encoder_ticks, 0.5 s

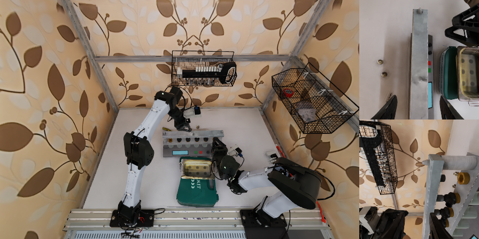R joints 50 90 21 67 44 90, 321 -106 183, 99 11 -2, -2 -1 -100, 36. L joints -25 126 135 -82 31 59, 392 30 226, 0 -57 -82, -100 -2 2, 60. Camera -144 71 879, 67 1 -75, 0 -100 -1
2615,3067,2289,2814,2545,3073,36,1766,3485,3584,1110,2401,2723,60

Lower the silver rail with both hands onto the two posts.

done
